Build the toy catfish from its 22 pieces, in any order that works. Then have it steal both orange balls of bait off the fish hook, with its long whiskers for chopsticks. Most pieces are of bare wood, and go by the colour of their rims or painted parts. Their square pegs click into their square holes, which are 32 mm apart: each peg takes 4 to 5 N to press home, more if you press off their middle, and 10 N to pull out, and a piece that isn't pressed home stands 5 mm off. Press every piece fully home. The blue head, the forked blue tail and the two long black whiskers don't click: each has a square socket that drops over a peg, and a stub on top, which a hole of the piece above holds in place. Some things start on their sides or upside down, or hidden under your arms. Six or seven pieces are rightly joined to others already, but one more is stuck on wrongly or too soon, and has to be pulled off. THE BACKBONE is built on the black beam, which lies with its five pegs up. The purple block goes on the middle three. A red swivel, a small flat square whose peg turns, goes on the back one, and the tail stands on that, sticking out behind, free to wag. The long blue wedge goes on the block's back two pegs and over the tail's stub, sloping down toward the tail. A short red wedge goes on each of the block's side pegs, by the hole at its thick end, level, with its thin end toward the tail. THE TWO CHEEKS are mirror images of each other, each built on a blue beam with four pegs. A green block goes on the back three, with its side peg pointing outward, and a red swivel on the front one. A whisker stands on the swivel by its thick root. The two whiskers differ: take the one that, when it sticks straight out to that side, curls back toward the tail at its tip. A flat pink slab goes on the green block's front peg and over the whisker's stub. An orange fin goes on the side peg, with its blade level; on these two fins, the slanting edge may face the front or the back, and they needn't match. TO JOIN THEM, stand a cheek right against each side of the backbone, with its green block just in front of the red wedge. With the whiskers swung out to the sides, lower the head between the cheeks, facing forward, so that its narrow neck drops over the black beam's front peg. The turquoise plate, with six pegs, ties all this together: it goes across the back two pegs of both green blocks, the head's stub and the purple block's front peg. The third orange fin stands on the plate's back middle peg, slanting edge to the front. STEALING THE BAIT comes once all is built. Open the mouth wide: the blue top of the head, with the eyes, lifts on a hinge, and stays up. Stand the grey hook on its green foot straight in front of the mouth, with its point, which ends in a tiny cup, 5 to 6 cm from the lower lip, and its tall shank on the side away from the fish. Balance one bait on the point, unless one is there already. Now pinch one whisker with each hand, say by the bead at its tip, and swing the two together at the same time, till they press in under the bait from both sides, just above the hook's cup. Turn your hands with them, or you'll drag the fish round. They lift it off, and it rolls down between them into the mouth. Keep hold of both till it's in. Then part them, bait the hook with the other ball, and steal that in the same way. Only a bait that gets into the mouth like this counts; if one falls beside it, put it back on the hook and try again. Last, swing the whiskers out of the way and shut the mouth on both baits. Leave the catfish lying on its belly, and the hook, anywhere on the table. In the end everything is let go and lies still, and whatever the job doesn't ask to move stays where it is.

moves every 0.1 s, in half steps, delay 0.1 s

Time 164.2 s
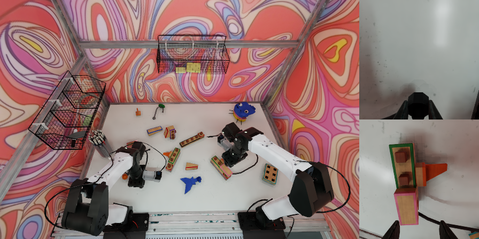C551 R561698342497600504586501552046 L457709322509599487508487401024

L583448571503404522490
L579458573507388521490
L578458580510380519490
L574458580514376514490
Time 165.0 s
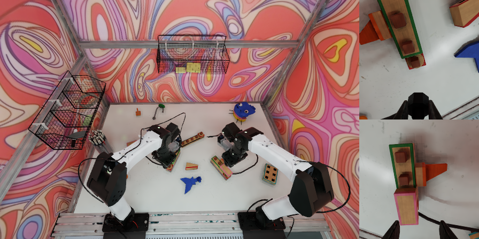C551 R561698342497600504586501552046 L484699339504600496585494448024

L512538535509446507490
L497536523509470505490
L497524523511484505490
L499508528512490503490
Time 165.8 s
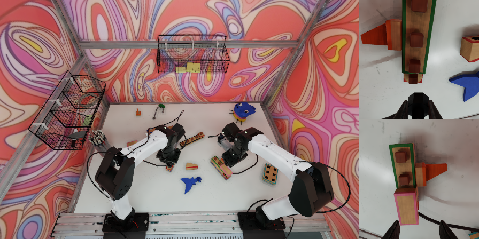C551 R561698342497600504586501552046 L486703341503600497595496469024

L497502523511500505490
L497500523511500505490
L497500523510500503490
L497500523510500503490
L497500523510500503490
L497502523511500505490
L497500523510500503490
L498500520508500503490
L498500518508500503490
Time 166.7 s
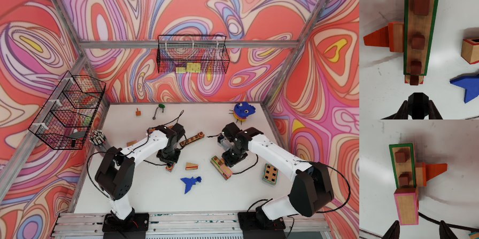C551 R561698342497600504586501552046 L486703341502600498595497469024

L498500516508500503490
L498500518508500503490
L498500516506500503490
L498500516506500503490
L498500516506500503490
L498500516506500503490
L498500516506500503490
L500500516506500501490
L502498514
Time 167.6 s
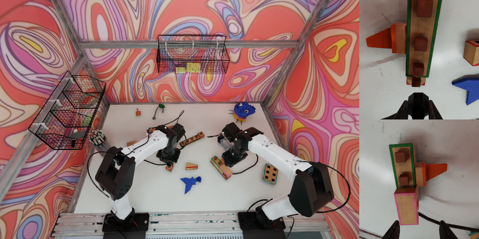C551 R561698342497600504586501552046 L486704342501600499595499469024

L503496510
L503496508
L503496506
L503496506
L503496506
L503496506
L503496506
L503496506
L503496506
L502496504
L502496504
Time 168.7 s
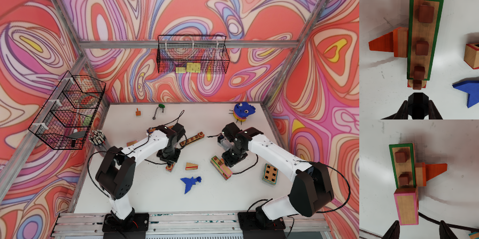C551 R561698342497600504586501552046 L486704343501600500595499469024

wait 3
L500506500
L500512498500504502490
L500516496
L495522493496506502490
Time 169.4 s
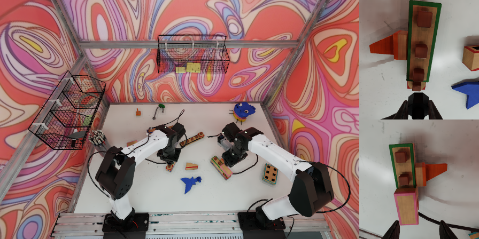C551 R561698342497600504586501552046 L486704344502600502595499469024

L493522491496506502490
L490528487495506505490
L492530487495506505490
L492526487495504505490
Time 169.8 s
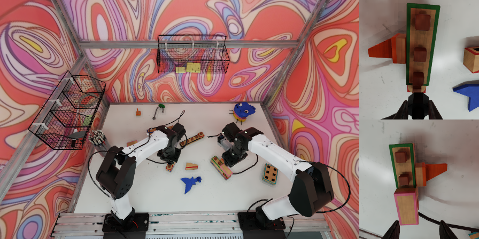C551 R561698342497600504586501552046 L486705344501600502594499467024

L491520489495504505490
L493516489496502502490
L493514489
L492514487
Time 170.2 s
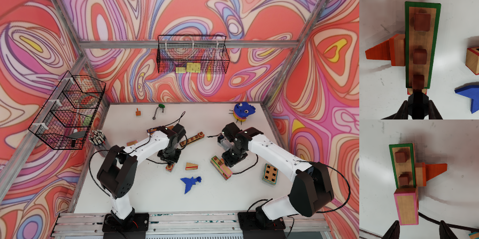C551 R561698342497600504586501552046 L486706344501600502594500466024

L490512487494502503490
L490512487494502503490
L492512487494502503490
L492512487494502503490
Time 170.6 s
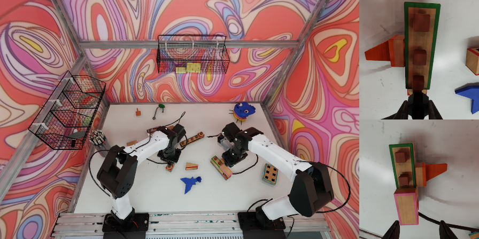C551 R561698342497600504586501552046 L486706344501600502594500465024

L492512487494500503490
L492512487494500503490
L492512487494500503490
L492512487494500503490
L492512487494500503490
L494510487495502505490
L494506487495502505490
L492506487495502505490
L492504487494500503490
L493504489494500503490
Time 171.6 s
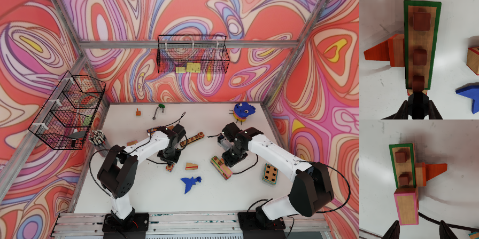C551 R561698342497600504586501552046 L486707344501600501594500465024

L493504489
L495504489
L495504489
L495504491
L495504491
L495504491
L495502491
L495502491
L495502491
L495502491
L495502491
L495506489
L495510489
L495510489
L495510489
L495508489
L495508491
L497506492
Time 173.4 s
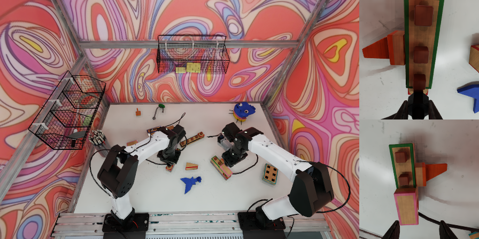C551 R561698342497600504586501552046 L486708343500600500594500465024

L499504494
L497504494
L497504494
L497504494
L499504494
L499504494
L498504496
L500504496
L500504496
L500502496
L500502496
L500502496
L500502496
L500502496
L500502496
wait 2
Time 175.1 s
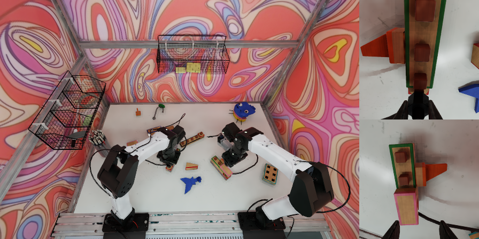C551 R561698342497600504586501552046 L485708343499600499594501465024

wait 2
L500508496498500502490
L497516494495502505490
L495520495493502505490
L497522494493500505490
L497520494493500505490
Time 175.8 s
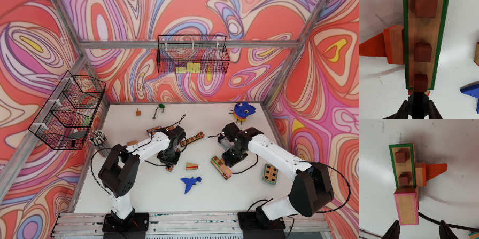C551 R561698342497600504586501552046 L485709342498600498594501465024

L495522495493500505490
L497522494493500505490
L495522495493500505490
L498522496495500505490
L498522498496500502490
L500524502500500500490
L502524504504500498490
L500530500502500500490
L496538496498500502490
L493542493495500505490
